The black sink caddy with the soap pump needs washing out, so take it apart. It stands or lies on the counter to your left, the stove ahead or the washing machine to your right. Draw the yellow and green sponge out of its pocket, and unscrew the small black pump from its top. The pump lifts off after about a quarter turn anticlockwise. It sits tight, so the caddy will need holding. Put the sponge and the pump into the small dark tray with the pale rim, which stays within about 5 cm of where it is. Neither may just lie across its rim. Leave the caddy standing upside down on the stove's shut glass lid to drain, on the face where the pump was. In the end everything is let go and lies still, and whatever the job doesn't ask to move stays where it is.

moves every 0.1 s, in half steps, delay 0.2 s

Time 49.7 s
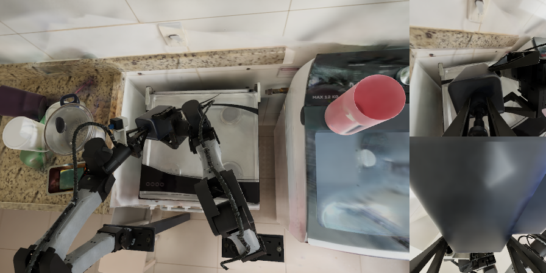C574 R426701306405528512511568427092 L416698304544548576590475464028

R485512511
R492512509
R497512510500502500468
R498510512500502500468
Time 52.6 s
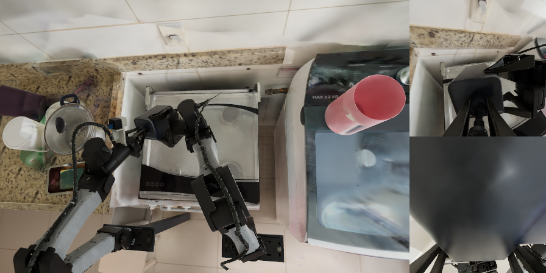C574 R422702307404527510512568428084 L415698305542549577591472468028

R504504501 L496502499476460463490
R504502501 L496502499475458461490
L494502498475458461490
L495500496475458461490
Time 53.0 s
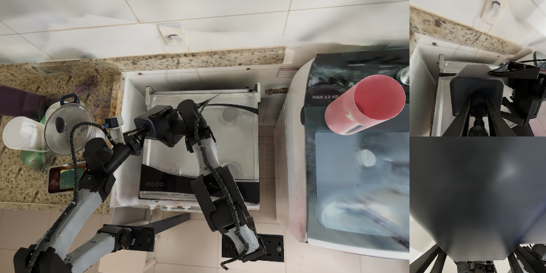C574 R422702307404528511512568428084 L415699305539549578589457483028

L495500496475458464490
L494498495475456464490
R501496498 L494498495475456464490
R500494500 L494496495474456463490
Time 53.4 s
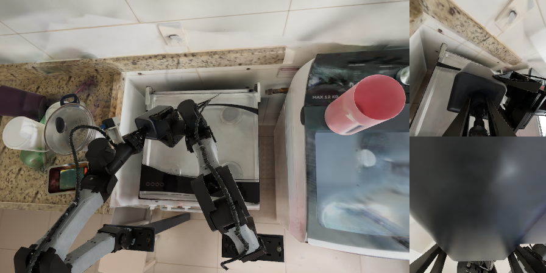C574 R422703307405528511512567427084 L415700305535551578580440504028

R500494500 L494496495472458464490
R500494500 L492496494472458464490
R500494500 L494496492474458466490
R500494500 L494496492474456466490
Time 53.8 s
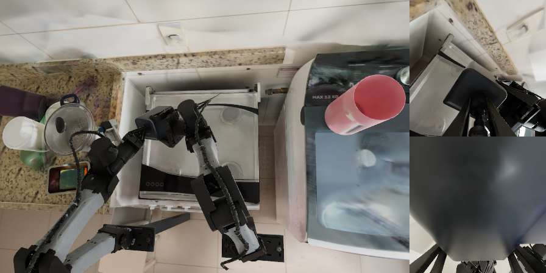C574 R422703307405529510512567426084 L414700305530554578564428525028

R500494500 L494496492473456467490
R500494500 L494496492473458467490
R498496499 L495498491471458466490
L495502491471458466490
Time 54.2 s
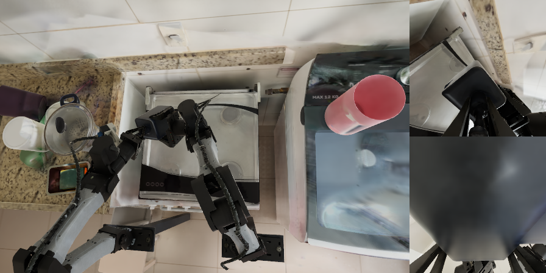C574 R422703307405528511512567427084 L414700305526558577541421546028

L496502489471458466490
L496504489471458469490
L498506490470460467490
R498500493 L498508490470460467490
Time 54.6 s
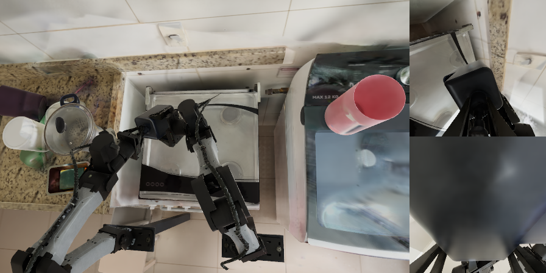C574 R423702308405528511511568428084 L414699304524561575518421558028

R488490480499490504490 L484524484463456472490
R487478481502488507490 L471544479457454477490
R489474485503488505490 L467548471456460487490
R489474485503490505490 L464548465460468495490
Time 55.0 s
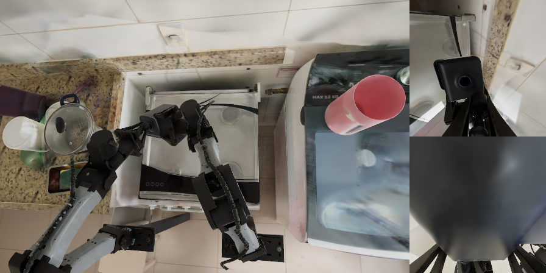C574 R425706310406531516510566426084 L418694306529559575493423563028

R490476490503492505490 L454536452463474504490
R492476494506494505490 L446522440470480509490
R493478496505496504490 L445502441478482511490
R496480502506498502490 L440488450485482511490
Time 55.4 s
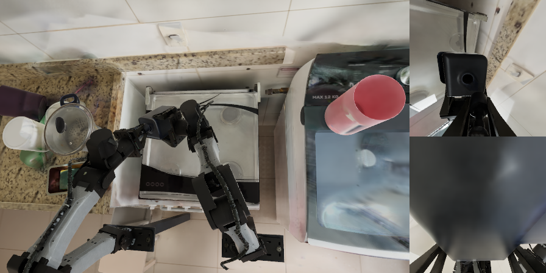C574 R424705308406530512511565425084 L418694303530564571480431570028

R496480505506500502490 L448508462483482514490
R498482506506500502490 L456530472480484515490
R499484504 L462544477476484517490
R499486504 L462548480479484516490
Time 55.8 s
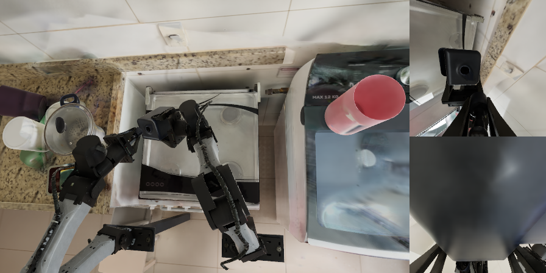C574 R423705308405529511512566426084 L415686298530561573477430567028

R500488503 L461544481479484516490
R500490503 L463542482479484516490
R502494501 L464540484482486516490
R502498501 L469534487484488513490
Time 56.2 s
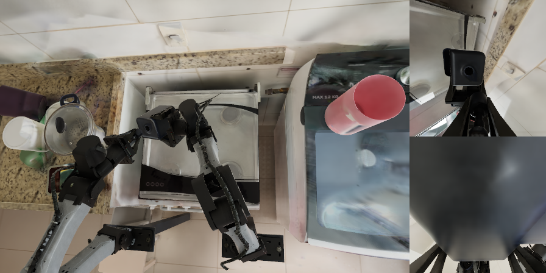C574 R423703308405529511512567426084 L414687298529563572478431569028

R502500501 L474526491488490511490
R502502501 L483518496492492509490
R502502501 L491508498498496506490
hold
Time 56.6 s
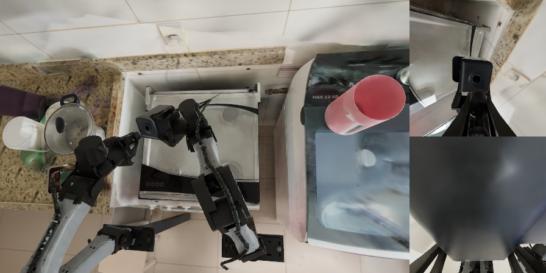C574 R423703308405529511512567427084 L411692296522569568478435573028

hold
L504496501
L504496501
L504496501
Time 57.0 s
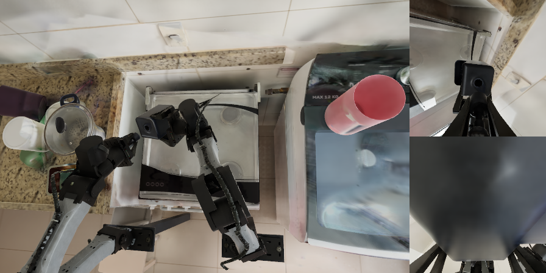C574 R423703308405528511511568427084 L410692296520570568477435573028

L504496501
L504498501
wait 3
R503508500515498497490 L483506486493502505490
R506512499531494494490 L466514472485502511490
R513518497543490492490 L445516457480498518490
R517528496549490491490 L434512448478498521490
R521536494550488489490 L429510442478498521490
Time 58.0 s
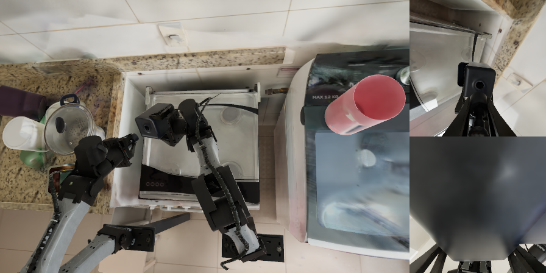C574 R423702308405528512513574434084 L407693294518572567479436574028

R525538495553488489490 L426512439475498521490
R525536498556488489490 L426516436475496521490
R524540496556488489490 L427516435475496521490
R521542494556488489490 L427516435475496521490
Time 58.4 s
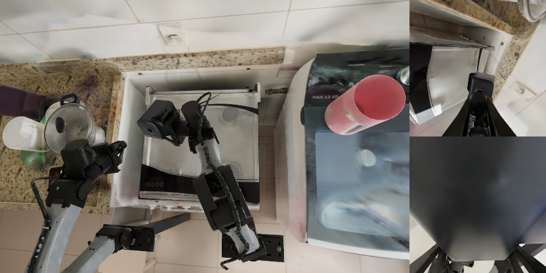C574 R426705307405529513521589459084 L395693287508579560483442579028

R521544494553488489490 L424514438475496521490
R522546495553488489490 L423516439477496522490
R524548496554488488490 L422516441477496522490
R525552495554486488490 L422516441477496522490
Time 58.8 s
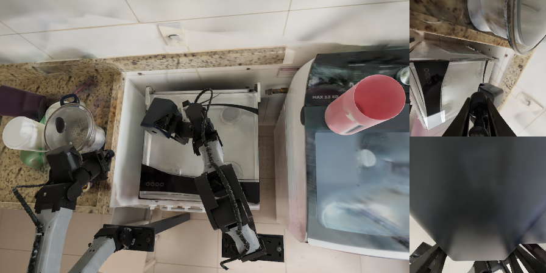C574 R428707307405529515526595486084 L383694280499585553484447584028

R524556493554486488490 L422516444477496525490
R523562491551486488490 L421516448477494525490
R523566491550486487490 L420516452478494523490
R523566491550488487490 L416518454478494523490
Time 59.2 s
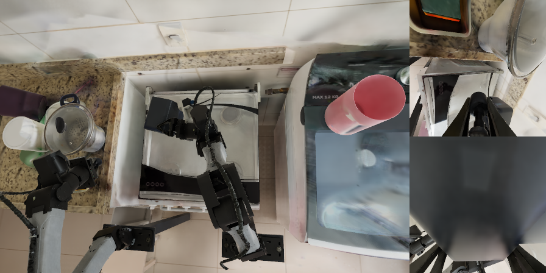C574 R431710307406528518531594516084 L370696274487588546486453587028

R523562491550488487490 L415522456475494524490
R523560491551488488490 L415524461475494524490
R523560491551486488490 L414524466475494524490
R523560488551486488490 L412522469477492525490
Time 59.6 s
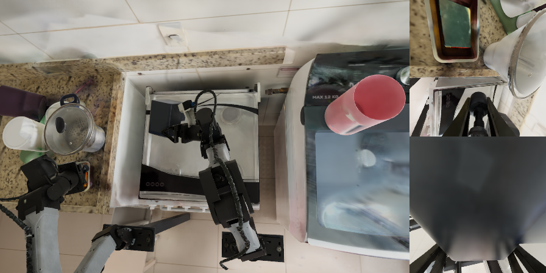C574 R434714306406528520534584542084 L357698269476589538486458590028

R523560488549486488490 L409520472477492525490
R523560485549486488490 L408518473477492525490
R523560485549486488490 L405518477475492524490
R524562483549486488490 L404516478475492524490
